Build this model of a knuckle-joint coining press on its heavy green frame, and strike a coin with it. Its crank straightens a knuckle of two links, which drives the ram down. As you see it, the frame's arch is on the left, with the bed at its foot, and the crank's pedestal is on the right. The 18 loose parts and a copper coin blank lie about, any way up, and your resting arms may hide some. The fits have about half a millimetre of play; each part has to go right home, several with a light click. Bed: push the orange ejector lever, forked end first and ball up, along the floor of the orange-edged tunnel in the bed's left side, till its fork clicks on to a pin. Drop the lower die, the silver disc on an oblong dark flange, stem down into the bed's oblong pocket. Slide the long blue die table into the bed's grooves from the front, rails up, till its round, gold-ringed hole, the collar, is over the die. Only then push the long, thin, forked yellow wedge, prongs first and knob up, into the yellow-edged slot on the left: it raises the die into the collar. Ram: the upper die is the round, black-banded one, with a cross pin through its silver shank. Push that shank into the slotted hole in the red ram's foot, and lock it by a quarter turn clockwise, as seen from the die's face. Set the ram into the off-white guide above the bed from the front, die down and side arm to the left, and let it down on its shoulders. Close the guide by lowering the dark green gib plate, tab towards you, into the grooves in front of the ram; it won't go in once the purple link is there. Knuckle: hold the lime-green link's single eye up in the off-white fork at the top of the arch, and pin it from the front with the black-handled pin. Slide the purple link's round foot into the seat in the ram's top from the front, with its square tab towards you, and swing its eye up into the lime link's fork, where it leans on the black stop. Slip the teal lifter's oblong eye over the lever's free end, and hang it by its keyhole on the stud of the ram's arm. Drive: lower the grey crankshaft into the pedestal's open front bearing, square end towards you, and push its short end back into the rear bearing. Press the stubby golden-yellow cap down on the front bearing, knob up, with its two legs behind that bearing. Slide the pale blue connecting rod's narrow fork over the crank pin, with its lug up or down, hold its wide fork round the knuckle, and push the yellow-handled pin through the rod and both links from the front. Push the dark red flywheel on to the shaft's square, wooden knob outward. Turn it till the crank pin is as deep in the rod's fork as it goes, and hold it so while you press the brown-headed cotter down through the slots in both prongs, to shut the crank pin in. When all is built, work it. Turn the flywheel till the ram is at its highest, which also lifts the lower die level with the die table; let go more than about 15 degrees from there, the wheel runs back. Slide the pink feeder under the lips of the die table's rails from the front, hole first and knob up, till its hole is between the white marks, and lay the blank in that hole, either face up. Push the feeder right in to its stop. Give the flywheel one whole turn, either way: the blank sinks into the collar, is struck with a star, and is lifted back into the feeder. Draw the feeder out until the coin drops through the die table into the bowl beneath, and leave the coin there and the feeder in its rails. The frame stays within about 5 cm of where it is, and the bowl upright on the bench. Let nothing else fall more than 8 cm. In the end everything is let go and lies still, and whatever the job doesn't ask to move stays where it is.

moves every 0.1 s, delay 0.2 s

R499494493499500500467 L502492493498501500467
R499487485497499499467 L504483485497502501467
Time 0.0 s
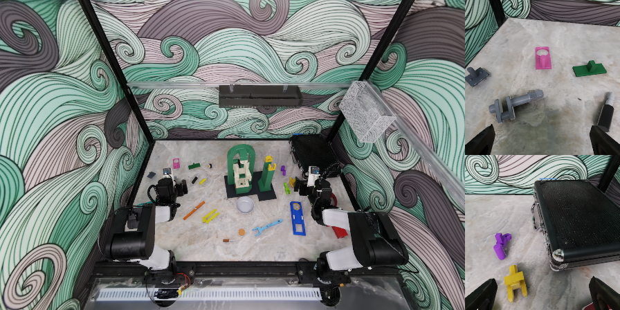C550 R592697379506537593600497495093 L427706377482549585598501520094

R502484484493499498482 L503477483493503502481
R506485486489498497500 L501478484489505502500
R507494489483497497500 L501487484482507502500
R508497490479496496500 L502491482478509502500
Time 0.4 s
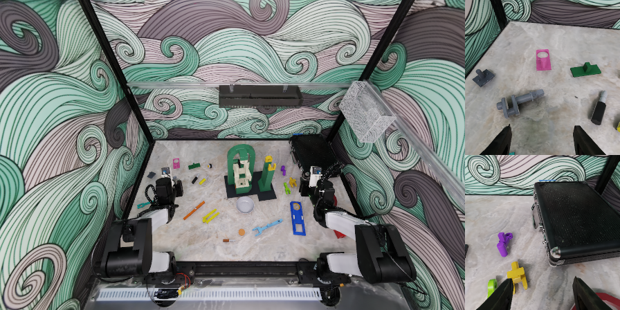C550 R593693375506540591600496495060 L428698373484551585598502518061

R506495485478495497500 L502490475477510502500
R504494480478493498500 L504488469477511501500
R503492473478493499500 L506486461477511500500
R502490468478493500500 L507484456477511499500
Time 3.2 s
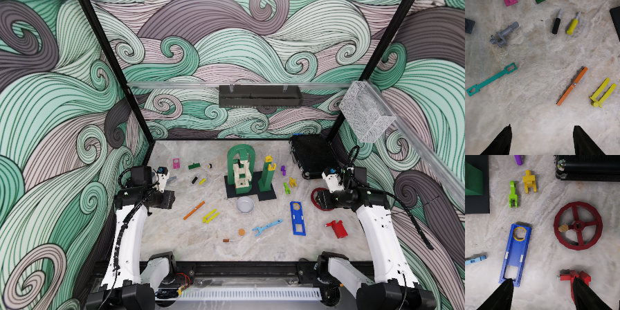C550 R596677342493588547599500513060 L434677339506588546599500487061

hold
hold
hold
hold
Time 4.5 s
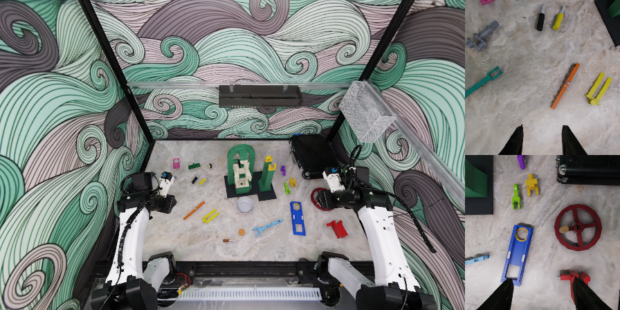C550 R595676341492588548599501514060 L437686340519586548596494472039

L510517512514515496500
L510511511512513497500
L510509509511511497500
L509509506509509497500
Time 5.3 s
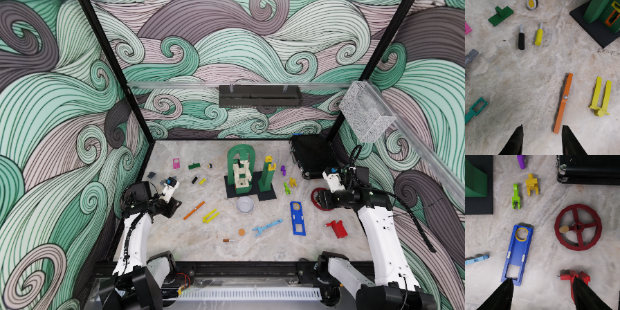C550 R595676341492588548599501514060 L440693344534574558588496453039

L511513499505507496500
L513513499505507496500
L514513499505507496500
L516514498504508496500
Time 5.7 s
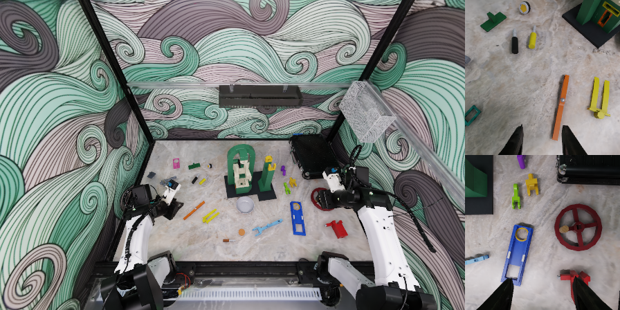C550 R595676341492588548599501514060 L442697344539571559585496448039

L516515497504508497500
L516515496503509498500
L517516495502509498500
L516516496501509499500
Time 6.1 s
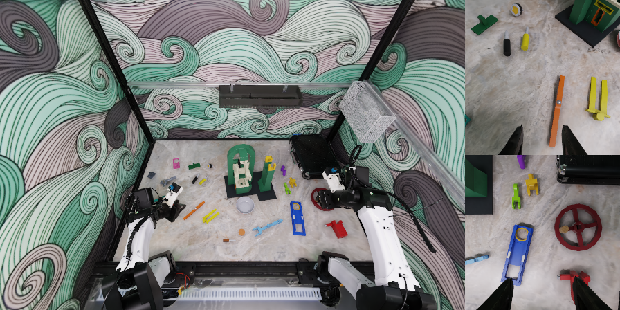C550 R595676341492588548599501514060 L445700344543568559583496444039

L515516496500509500500
L513517496500509500500
L513517496500508501500
L513520496499508501500
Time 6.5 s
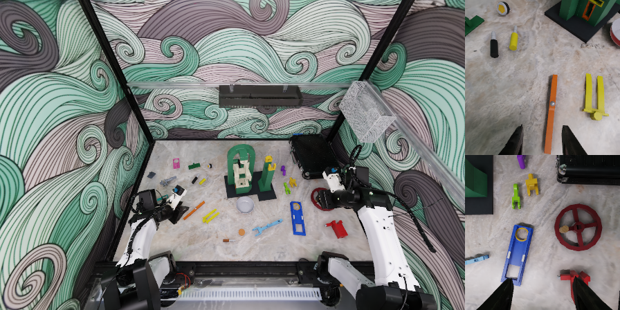C550 R595676341492588548599501514060 L448703344547568557579497438039

L513520498499508502500
L511521499499506502500
L510521500499505503500
L507517499499503502500
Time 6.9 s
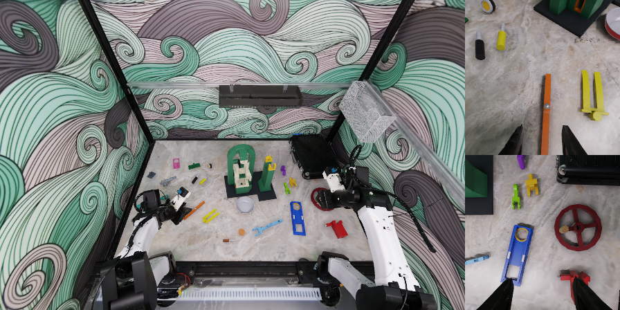C550 R596676341492587548599501514060 L451707344550569553574498433039

L505515500
L504515500499501501500
L506516498
L506517498
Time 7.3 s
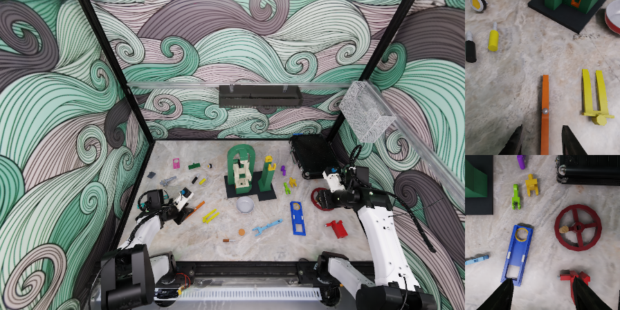C550 R596676341492587548599501514060 L452709345550569552572500431039

L507516498
L506515498
L505513497
L503510497
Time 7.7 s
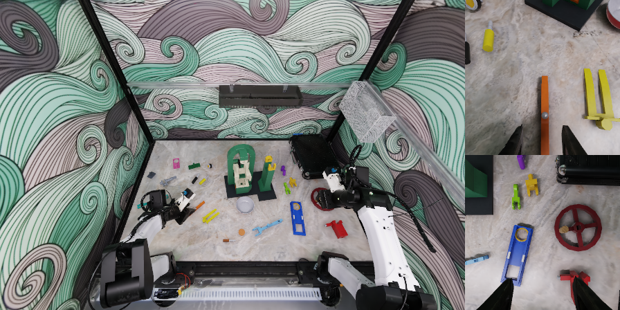C550 R596676341492587548599501514060 L454712346550569551571501430039

L502509496
L503510495
L503510494497500500500
L502509494
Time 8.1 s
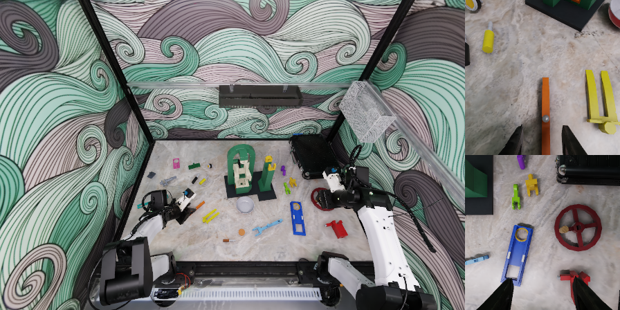C550 R596676341492587548599501514060 L454712346550569552571501430039

L501505497
hold
hold
hold
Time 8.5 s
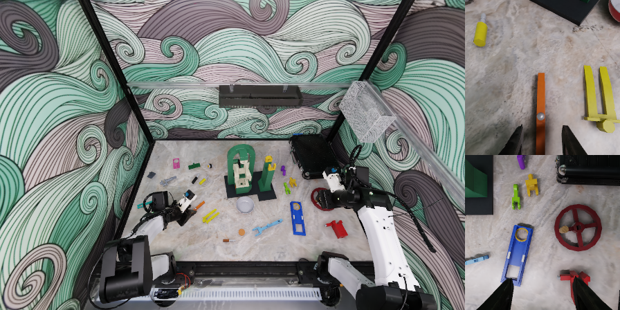C550 R596676341492587548599501514060 L454715345550570550571499430039

hold
L503504502
L506507506
L507510509
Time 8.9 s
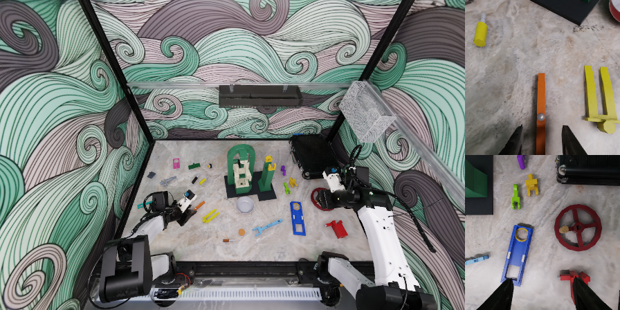C550 R596676341492587548599501514060 L455715345550570550571500430039

L506508511501499501500
L503504511
L502502510
L502503509
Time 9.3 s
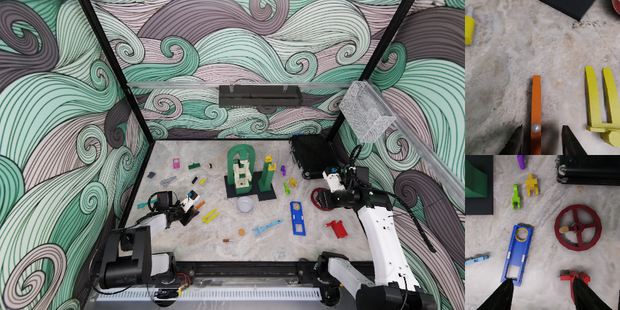C550 R596676341492587548599501514060 L457719346550572548570498429039

L502503507
L502503506
L502502507
L502502506
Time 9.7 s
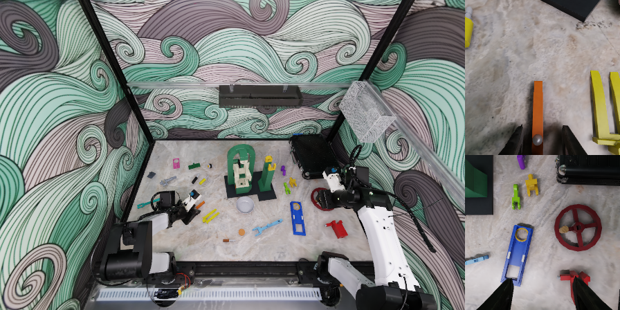C550 R596676341492587548599501514060 L458720348550571549571499430039

L501502505
L500501503
L500501502
hold
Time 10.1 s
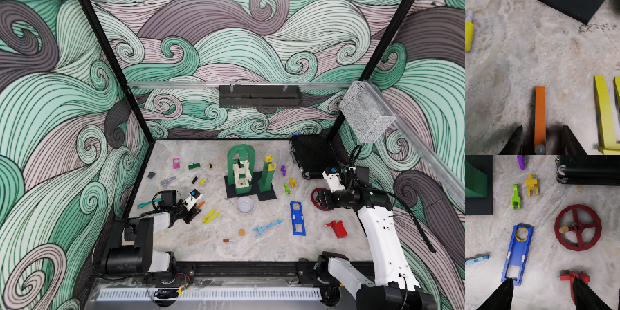C550 R596676341492587548599501514060 L459721350550571550571500430039

hold
hold
hold
L499501499499500501462
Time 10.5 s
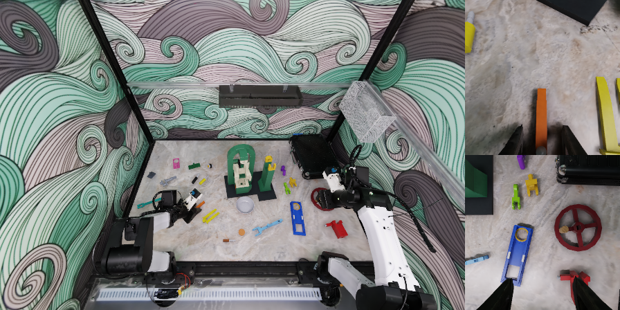C550 R596676341492587548599501514060 L459721350550571551571500430039

L499501499499500501462
L499501499499500500483
L500501499499501500491
L500501499499501500491
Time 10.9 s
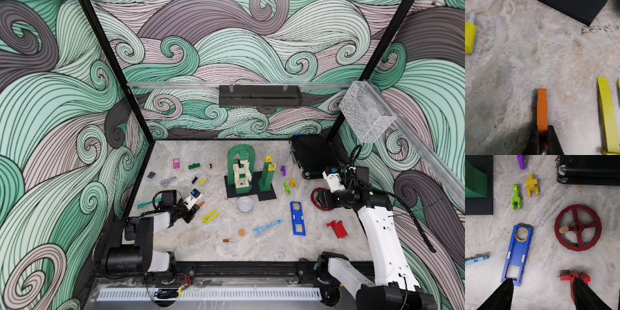C550 R596676341492587548599501514060 L459721350549571551571501430010

L500501499499501500491
hold
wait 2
L500501498
L500501498
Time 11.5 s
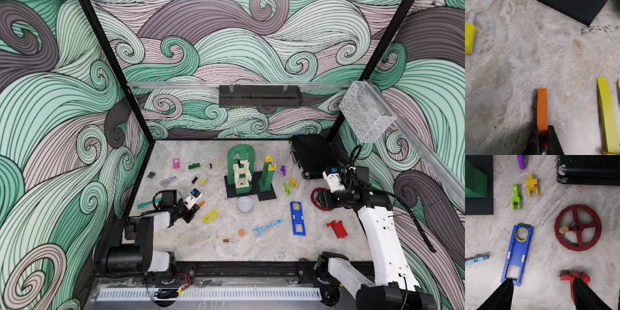C550 R596676341492587548599501514060 L459721350550571550571500430010

L500501498
L501501498
L501501498
L501501498
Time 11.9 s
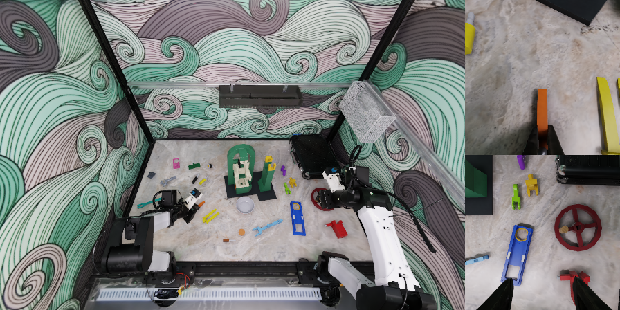C550 R596676341492587548599501514060 L459721350550571550571501429010

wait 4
L500499499
L500497499
L500492499
L499488499
L498477502500499502491
L497466507501500504491
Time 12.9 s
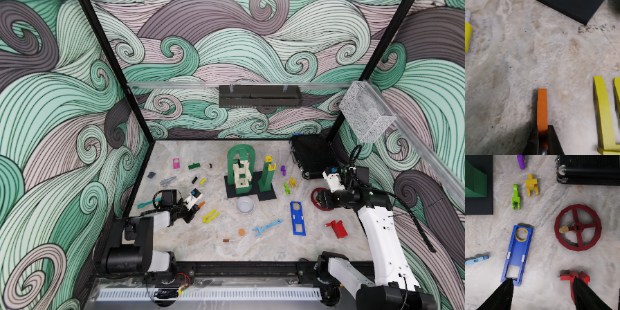C550 R596676341492587548599501514060 L459720349550572548571498429010

L492462514501501511491
L488465516499502516491
L486480511495503521491
L484491507493504524491
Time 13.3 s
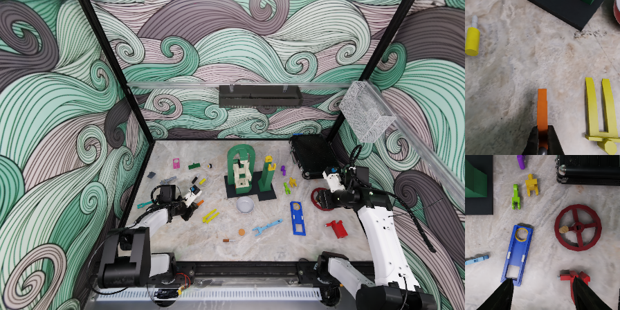C550 R596676341492587548599501514060 L458712350546577544570500429010

L484498505491505526491
L483499506492505526491
L483494509494506526491
L483492511495507526491
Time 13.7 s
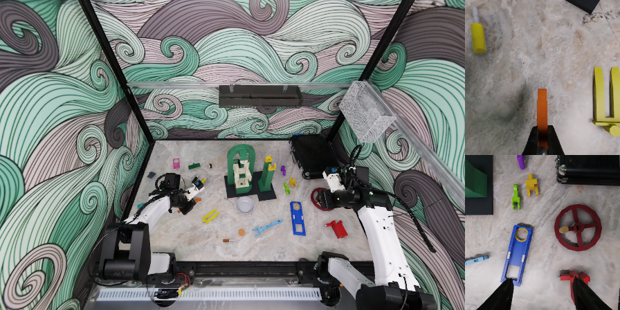C550 R596676341492587548599501514060 L455711351529590531565505424010

L483490513495508526491
L484489513495508526491
L485489514495509526491
L485489514496509527491
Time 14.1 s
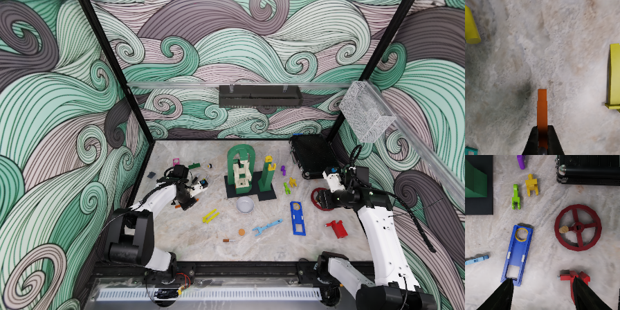C550 R596676341492587548599501514060 L452710353509598519556511418010

L486489515496510526491
L485489515496510526491
L486489515496509523491
L487490514496509522491
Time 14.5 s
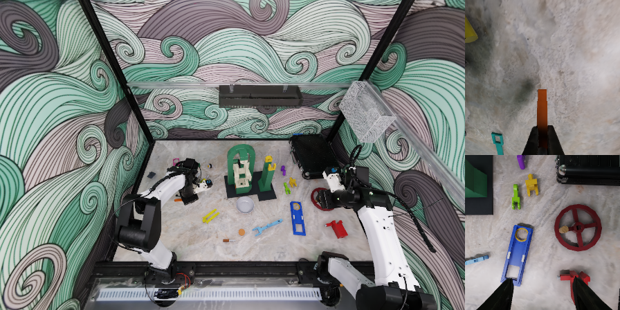C550 R596676341492587548599501514060 L450709356488599510543515411010

L489490512497508519491
L490490511498508517491
L491490510498507516491
L492490510498507515491
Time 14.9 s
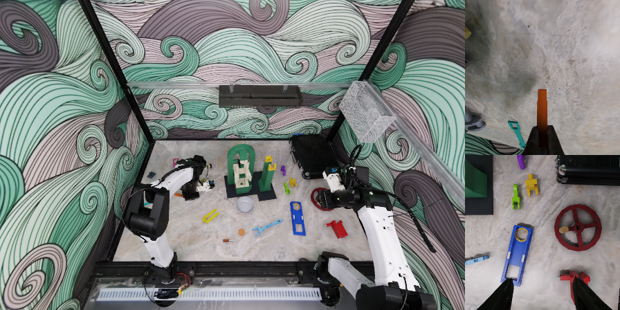C550 R596676341492587548599501514060 L447708358471596504532514406010

L493491510499506514491
L494491509499506513491
L494491508499505512491
L494490508500505511491
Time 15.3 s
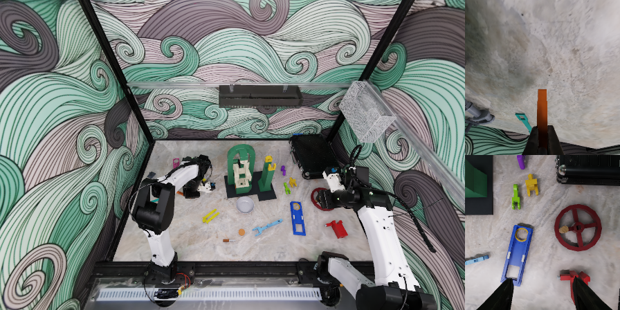C550 R596676341492587548599501514060 L446707358460592501524511404010

L494491507500505510491
L495491506500505510491
L496491507500505510491
L496491508500505509491
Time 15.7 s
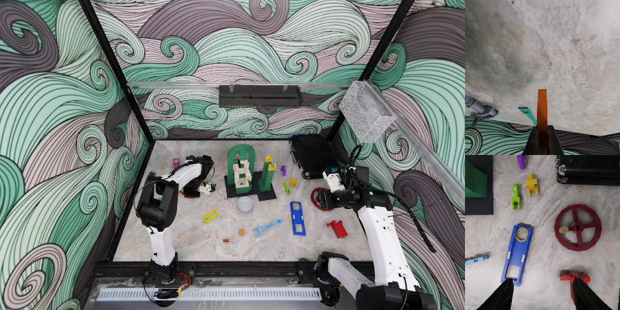C550 R596676341492587548599501514060 L445706359453588499519508402010

L496491507501504509491
L496491507501504509491
L496492507501504509491
L497492507500504509491
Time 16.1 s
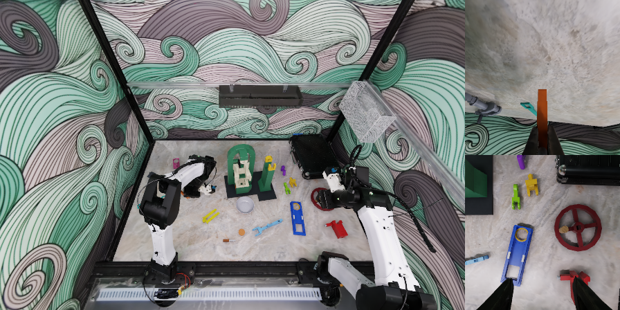C550 R596676341492587548599501514060 L444706359448585497515506401010

L496492507500504509491
L496492507500505509491
L496493506501505509491
L497493506501505508491
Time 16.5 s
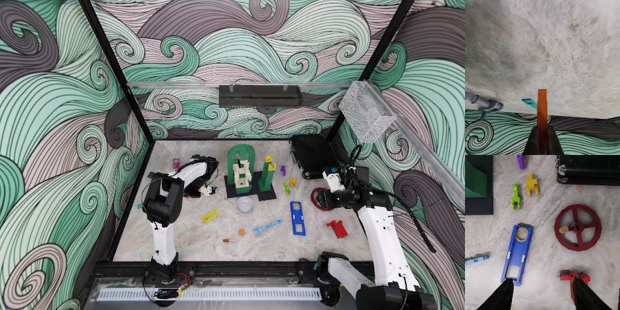C550 R596676341492587548599501514060 L444706359443582496512504401010

L497493506501505508491
L497494507500504509491
L497494507500504509491
L497495507500505509491
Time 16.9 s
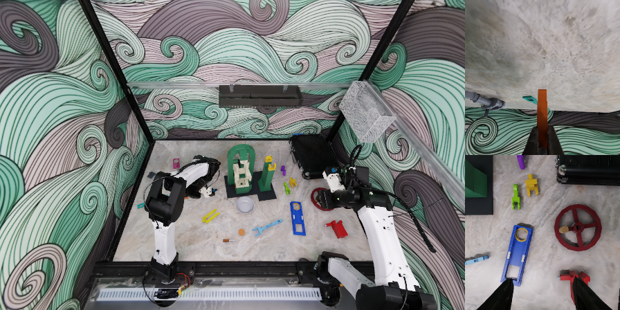C550 R596676341492587548599501514060 L444706359439579496508501400010

L497497506501505509491
L497499506501505509491
L497501506501504507491
L497503505501503506491
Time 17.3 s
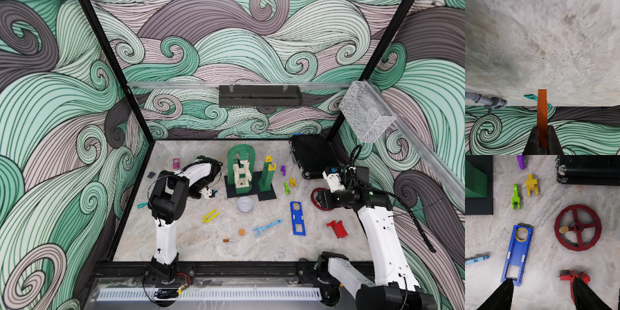C550 R596676341492587548599501514060 L444706359434575497504499400010

L497504505502503505491
L497504505502503505491
L497503505502503505491
L498501506503503504491
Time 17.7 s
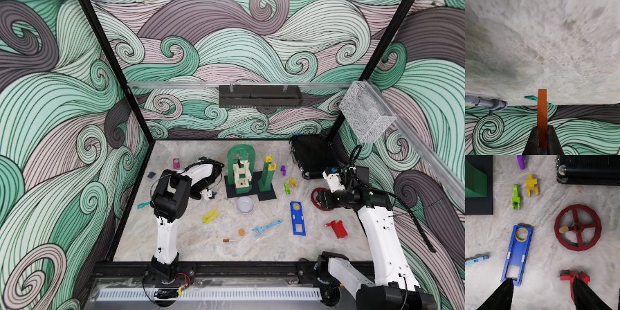C550 R596676341492587548599501514060 L443708359432573496503497400010

L499500506503502503491
L499499505503502503491
L499499505503502503491
L499499505503502503491
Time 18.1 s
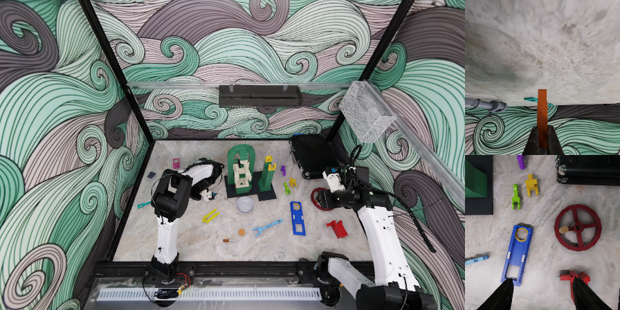C550 R596676341492587548599501514060 L443709359432573496503497400010

L499499505503502503491
L499499503502501502491
L499500502
hold
